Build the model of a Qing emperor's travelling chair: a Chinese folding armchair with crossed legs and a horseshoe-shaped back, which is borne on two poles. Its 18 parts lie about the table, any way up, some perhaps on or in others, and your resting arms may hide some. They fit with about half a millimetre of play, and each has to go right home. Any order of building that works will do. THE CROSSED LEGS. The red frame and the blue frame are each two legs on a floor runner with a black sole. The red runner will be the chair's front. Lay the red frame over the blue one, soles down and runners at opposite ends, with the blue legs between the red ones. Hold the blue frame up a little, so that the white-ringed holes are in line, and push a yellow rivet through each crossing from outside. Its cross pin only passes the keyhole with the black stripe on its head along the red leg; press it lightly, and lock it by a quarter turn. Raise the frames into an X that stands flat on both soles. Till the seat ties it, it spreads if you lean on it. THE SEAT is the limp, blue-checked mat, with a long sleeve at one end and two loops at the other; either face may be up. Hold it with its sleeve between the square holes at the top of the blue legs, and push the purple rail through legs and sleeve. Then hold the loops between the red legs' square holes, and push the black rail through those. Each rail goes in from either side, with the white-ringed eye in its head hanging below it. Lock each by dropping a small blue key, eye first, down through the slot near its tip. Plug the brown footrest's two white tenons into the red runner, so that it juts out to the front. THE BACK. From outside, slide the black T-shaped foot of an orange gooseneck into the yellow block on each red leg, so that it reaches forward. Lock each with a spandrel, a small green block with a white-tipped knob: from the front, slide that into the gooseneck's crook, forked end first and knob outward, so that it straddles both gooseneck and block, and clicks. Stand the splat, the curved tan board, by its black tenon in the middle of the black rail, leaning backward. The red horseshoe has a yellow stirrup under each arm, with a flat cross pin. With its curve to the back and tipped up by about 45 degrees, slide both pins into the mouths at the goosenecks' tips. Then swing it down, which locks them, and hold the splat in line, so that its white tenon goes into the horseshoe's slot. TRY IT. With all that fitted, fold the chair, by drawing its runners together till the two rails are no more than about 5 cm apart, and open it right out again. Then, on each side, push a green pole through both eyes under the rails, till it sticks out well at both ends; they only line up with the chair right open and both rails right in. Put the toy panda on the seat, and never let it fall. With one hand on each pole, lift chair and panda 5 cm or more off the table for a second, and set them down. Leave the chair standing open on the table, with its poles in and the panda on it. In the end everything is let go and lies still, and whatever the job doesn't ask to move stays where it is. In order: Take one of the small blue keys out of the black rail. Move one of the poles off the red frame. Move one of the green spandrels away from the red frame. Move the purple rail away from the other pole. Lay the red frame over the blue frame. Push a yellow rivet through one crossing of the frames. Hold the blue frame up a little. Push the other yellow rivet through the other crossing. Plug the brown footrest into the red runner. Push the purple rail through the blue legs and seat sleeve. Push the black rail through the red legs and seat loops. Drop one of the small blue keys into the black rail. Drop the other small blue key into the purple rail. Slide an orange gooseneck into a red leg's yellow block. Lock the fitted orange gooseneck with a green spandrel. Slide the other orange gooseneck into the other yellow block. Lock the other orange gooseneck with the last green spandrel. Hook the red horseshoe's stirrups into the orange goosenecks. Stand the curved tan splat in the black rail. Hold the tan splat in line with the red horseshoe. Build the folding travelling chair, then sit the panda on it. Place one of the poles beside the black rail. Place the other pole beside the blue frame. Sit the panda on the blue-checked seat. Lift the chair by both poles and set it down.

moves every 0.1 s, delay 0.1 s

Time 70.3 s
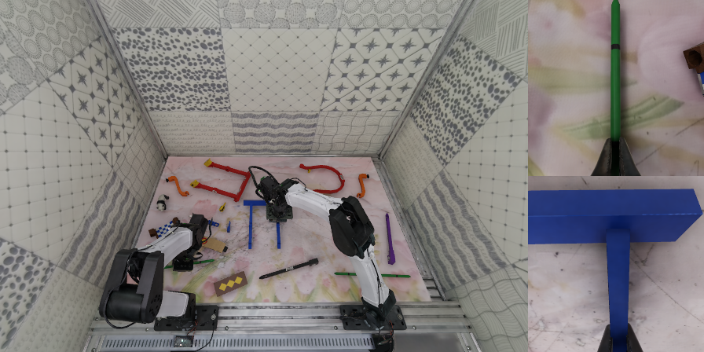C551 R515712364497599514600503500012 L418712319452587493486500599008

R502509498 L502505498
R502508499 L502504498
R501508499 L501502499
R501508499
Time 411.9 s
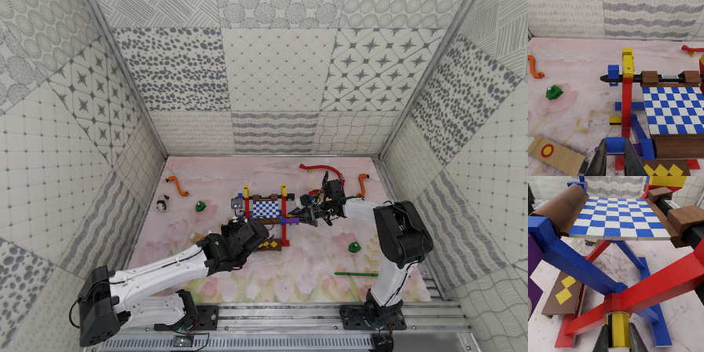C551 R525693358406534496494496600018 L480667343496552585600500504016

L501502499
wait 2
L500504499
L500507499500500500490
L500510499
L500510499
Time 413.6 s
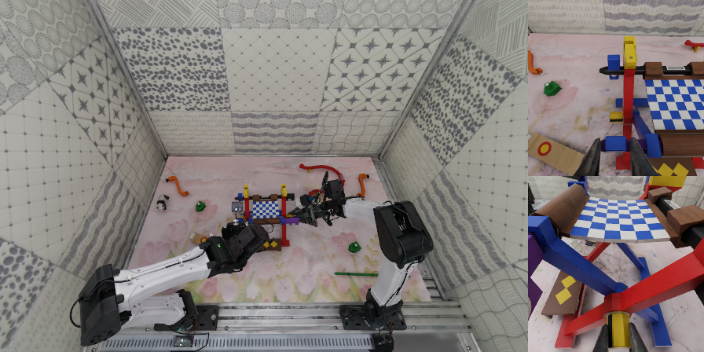C551 R525693358406534496494496600018 L480671343496553585600501504028

L500497501
L500491491
L500485482
L500480474
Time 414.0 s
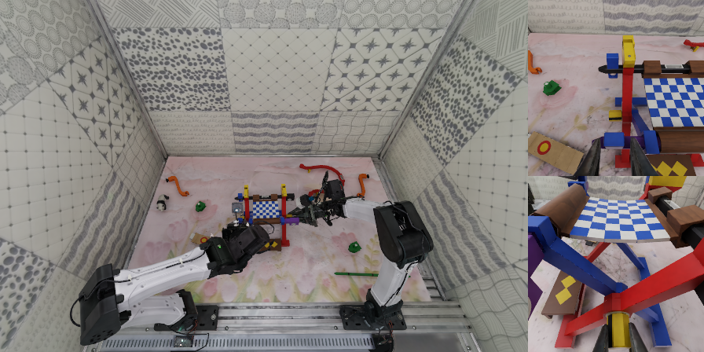C551 R525693358406534496494496600018 L481672341496553585600501503028

L497473473502498499500
L492478483502496499500
L489486492502496499500
L489492499501496500500
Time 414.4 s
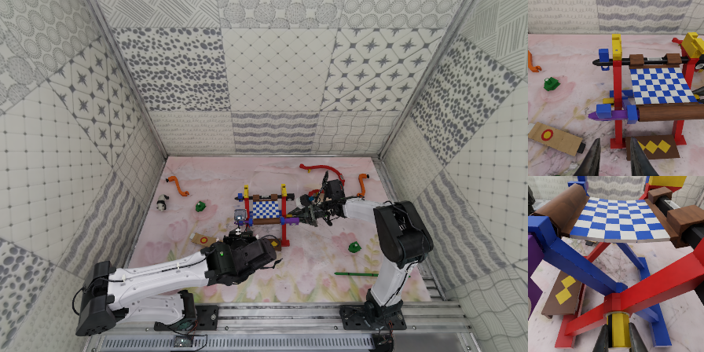C551 R525693358406534496494496600018 L483667333499553585600500501028

L492492500501497500500
L494492501
L496492502
L497492502
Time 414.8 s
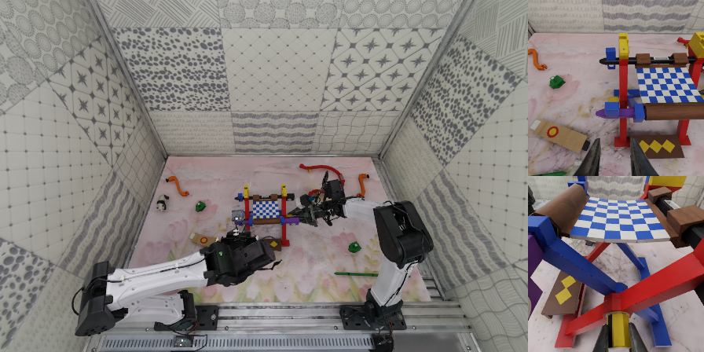C551 R525693358406534496494496600018 L481667333497553585600501503028

L499494502
L499496501
L499498501
hold
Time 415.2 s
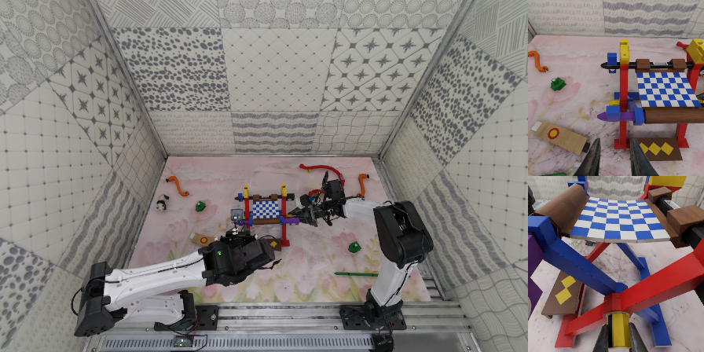C551 R525693358406534496494496600018 L481665333497552586600500504028

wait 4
R500500500500500500516 L489503510496497502504
R500500500500500500516 L478506520492494505500
R500500500500500500514 L472508525489493506500
R507498500 L474511524486497506505
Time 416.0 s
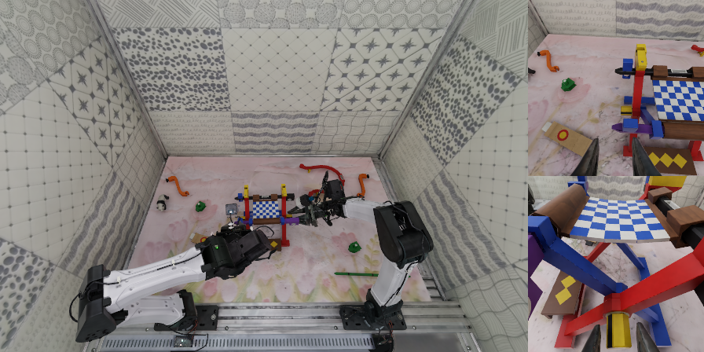C551 R525693358406534496494496600032 L474665338488553584599503513031

R514495500 L477514524484499506505
R520493500 L478516525483500506500
R515492499 L490513517486503504500
R515491497 L492514518487504502500
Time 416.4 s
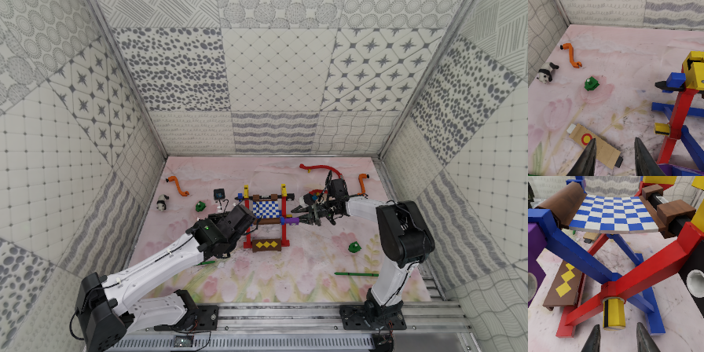C551 R530693359406534497496496600033 L462666347475562575597511523035

R516490495 L488514521487503500500
R519489496 L481514527486500500500
R515491496 L490511521489502499500
R516496499496502498500 L493512521490504497500
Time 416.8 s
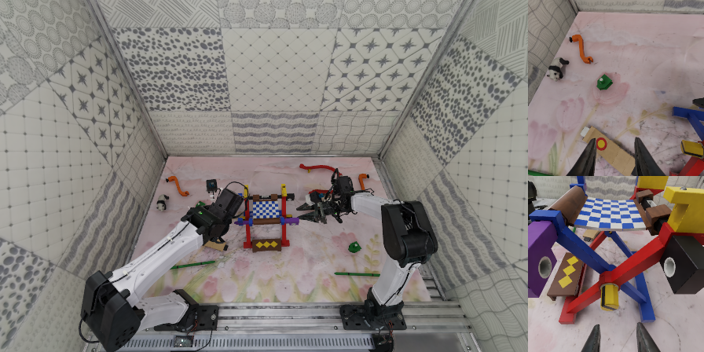C551 R535690360406534498496494600033 L453669354469569565595517527035

R518500503493505495500 L489513523490503496500
R522502508491507492500 L482514530489501495500
R519503508493506492500 L491512524492503495500
R519506508492507491500 L493513524492504494500
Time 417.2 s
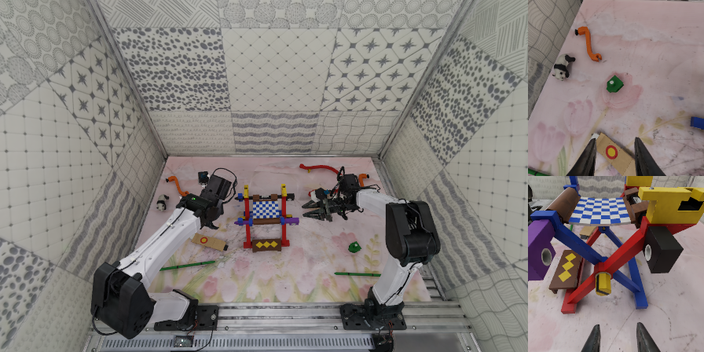C551 R539689362407536500499497600033 L446671360467575558594519529035

R521511507489508490500 L491515525492504494500
R525512510488510488500 L483517531492501493500
R521511508489509490500 L490516524494502494500
R520514507488509490500 L492517524494503493500
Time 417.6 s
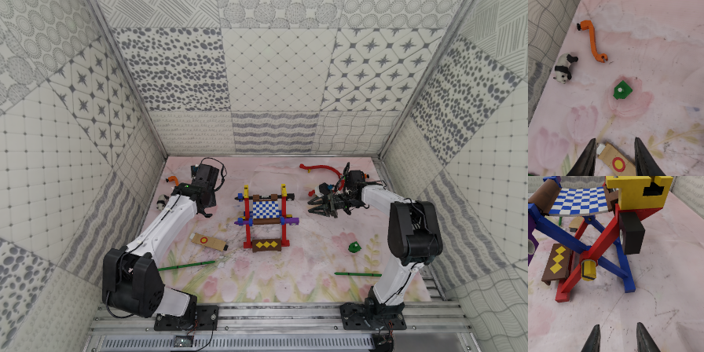C551 R546688366410543507508501600033 L437675368467580549593519532035

R522516507486510490500 L491518526494503493500
R526515512486512489500 L484521532493501492500
R521514509487510491500 L489519524495502493500
R520516508486510491500 L491521524495502492500
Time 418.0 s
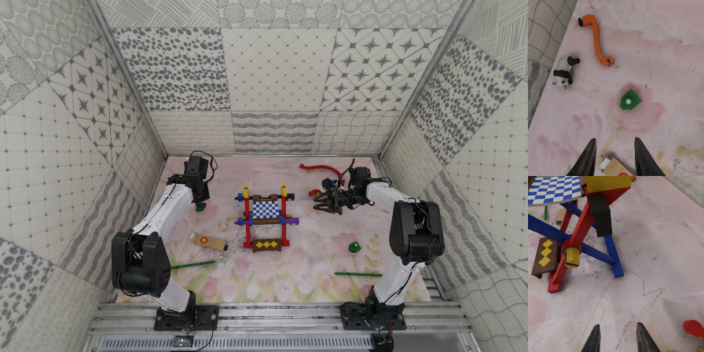C551 R552689370414550512517506598033 L430679375468585542592518534035

R521517508486511491500 L491522525495502492500
R526517511485513490500 L484525531494501491500
R522516507487511492500 L489523522495501492500
R522516507487511492500 L490524521495502492500
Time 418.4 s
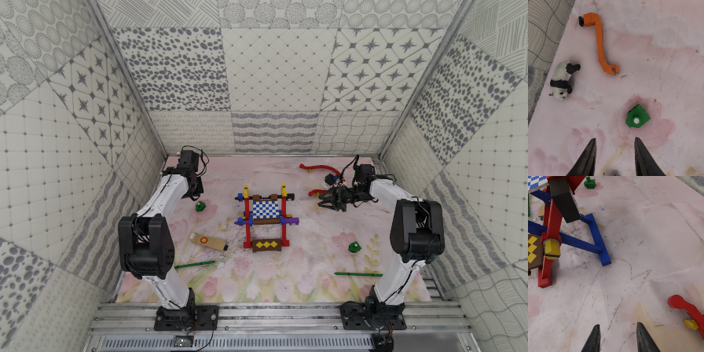C551 R558690374419557517528512595033 L422684383470588537592516536035

R522517508487512491500 L490524522495501491500
R526517511486513490500 L485527529495500490500
R521515508488511492500 L489525520495500491500
R522516508488511492500 L490526518494501490500
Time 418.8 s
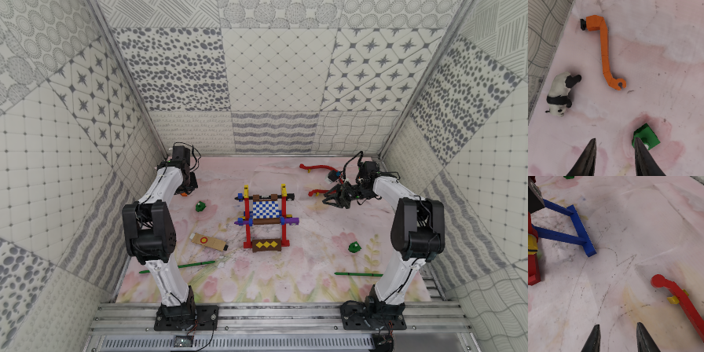C551 R564691378425563521538516591033 L415689390473591533591513539035

R523517508487512492500 L490526520494501490500
R527517511487514491500 L484528527495500489500
R522515507488512493500 L490527518495500490500
R522515506488512493500 L491529515494500489500
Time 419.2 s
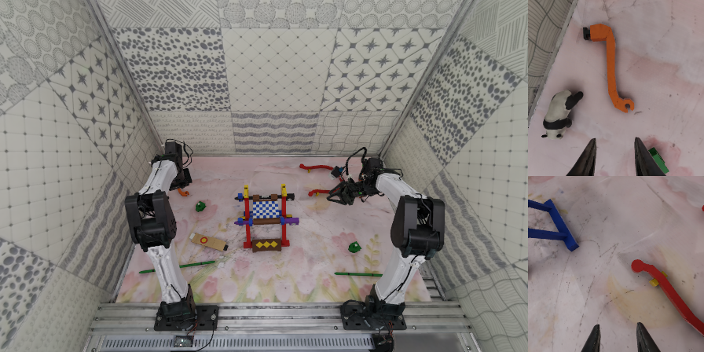C551 R570692382431569524549519585033 L407694398477593529590509542035

R523516508488513493500 L491529518494500489500
R527516511488515492500 L486531525495499488500
R522516507489512493500 L491530516495499489500
R527517510488515492505 L501525503494501491500
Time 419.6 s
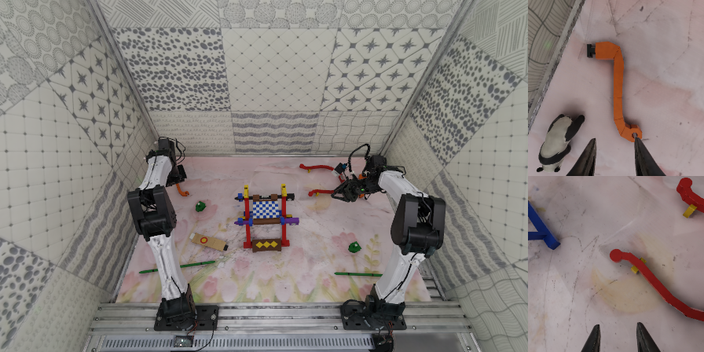C551 R576693385438573528559521578033 L400699406481595527589505546035

R532517514486518490505 L511517496495503492500
R540519518485522489500 L513512499497503494500
R544519519485525488500 L512511501498503494500
R544520517485526488500 L512511503499503495500
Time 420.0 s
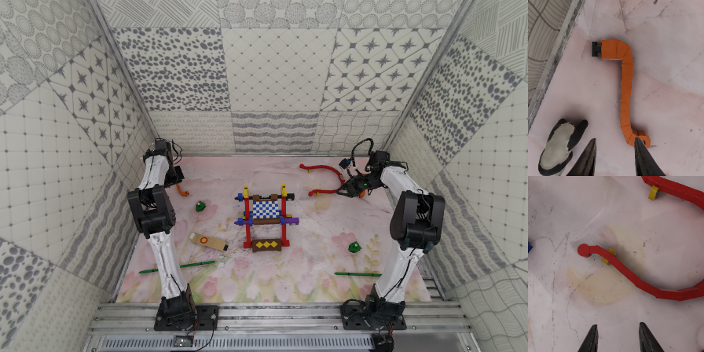C551 R582694390446579530570522568037 L398701405484596523588504547035

R544521516485526488500 L512512503499503495500
R544521517486527488500 L510512502499503496500
R545521517486527488500 L507510501499502497500
R545521516486528488500 L505506500
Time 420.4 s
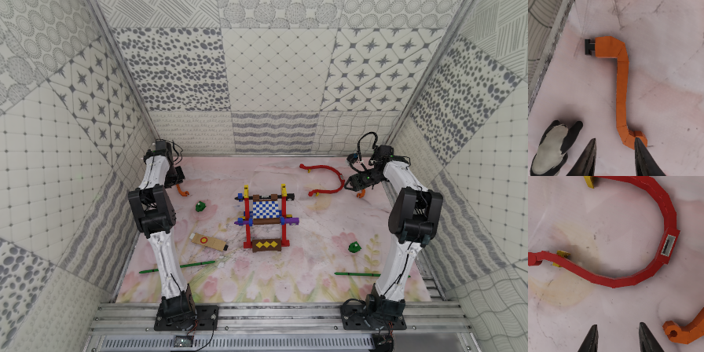C551 R595696399464587534587518545037 L399703406487597522589501546035

R545520515487528488500 L504503500
R533519506489521491500 L502503499
R531518504489519492500 L502503499
R530517504490518492500 L501502499
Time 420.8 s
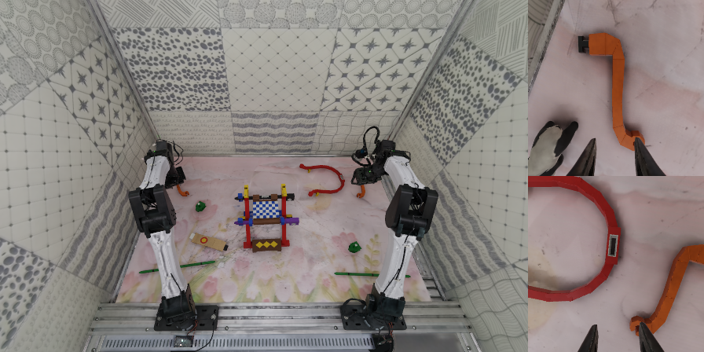C551 R606698405479592534596513523037 L400704406489597522589500545035

R531516508491518492500
R524517501492514493500
R521517498492513494500
R519516498492511495500
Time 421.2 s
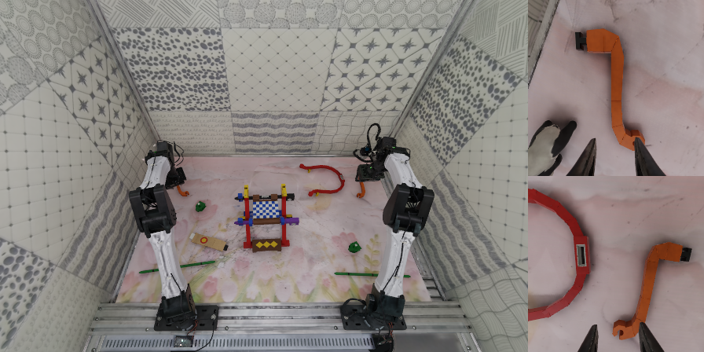C551 R611699409488593534599509511037 L401704405489597522589500545035

R519515501494511495500
R518516501494510495500
R517517498493509495500
R517515500494508495500
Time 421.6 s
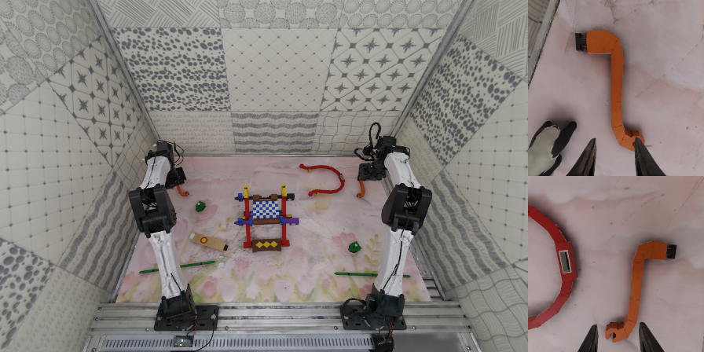C551 R615700411494594532600506502037 L401704405489597522589500545035

R516515499494508495500
R515515497494508496500
R513515496494507496500
R511515495494505497500
